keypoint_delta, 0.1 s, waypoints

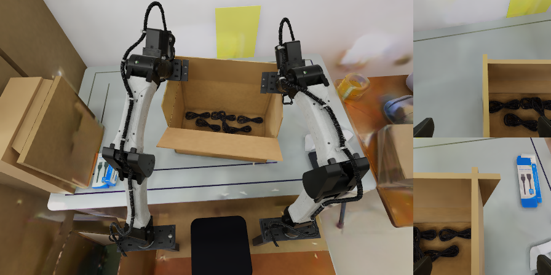R 243 599 536, 15 76 63, 99 -8 -15, 94. L -138 577 594, 9 71 70, 99 -1 -12, 94. Camera 895, -2 88 48, 100 2 0

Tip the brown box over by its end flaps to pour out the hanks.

R503496503492491508493498512 L499511507499507491499506493
